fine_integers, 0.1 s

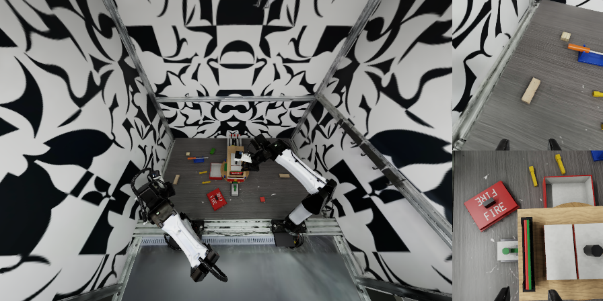R 263 -28 267, 2 57 -82, 100 -5 -1, 27. L 172 400 251, 77 28 -58, 35 -94 0, 27. Camera -116 79 904, 62 -1 -78, -1 -100 1
26305,-2797,26695,-19253,-18294,-5917,2682,17230,39956,25074,-26103,-4643,-13530,2746

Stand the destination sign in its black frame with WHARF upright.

26466,-2026,25546,-19143,-18405,-6128,2652,17238,39968,25096,-26092,-4638,-13538,2804
